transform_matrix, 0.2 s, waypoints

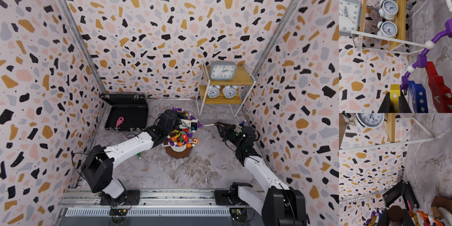R 343 -244 203, 87 43 -24, -25 -4 -97, 15. L 358 -35 274, 76 -59 -28, -39 -6 -92, 11. Camera -129 62 879, 64 -2 -77, 0 -100 2
right matrix: 0.424 -0.251 0.870 0.343 -0.903 -0.036 0.429 -0.244 -0.076 -0.967 -0.242 0.203; gripper: 0.015
left matrix: -0.527 -0.390 0.755 0.358 -0.805 -0.058 -0.591 -0.035 0.274 -0.919 -0.284 0.274; gripper: 0.011

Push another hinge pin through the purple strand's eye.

right matrix: 0.395 -0.244 0.886 0.341 -0.916 -0.028 0.401 -0.239 -0.073 -0.969 -0.234 0.204; gripper: 0.013
left matrix: -0.526 -0.390 0.755 0.358 -0.805 -0.058 -0.591 -0.035 0.274 -0.919 -0.284 0.274; gripper: 0.000
